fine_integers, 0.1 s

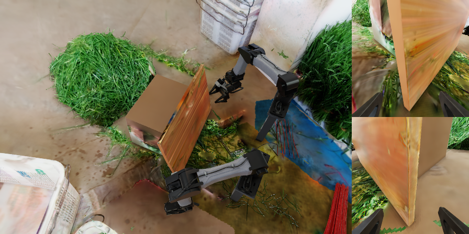R 370 -294 100, 55 79 -27, 78 -61 -16, 82. L 317 292 101, 67 -70 -27, -67 -72 18, 87. Camera 102 691 1365, 27 -48 -83, -87 -49 0
37003,-29351,10026,-19360,-8038,-13391,8245,31698,29174,10111,20258,-6449,14168,8721

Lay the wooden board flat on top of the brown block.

38070,-25466,8773,-18635,-8340,-12583,6990,33998,26148,8897,19646,-6891,13570,7421
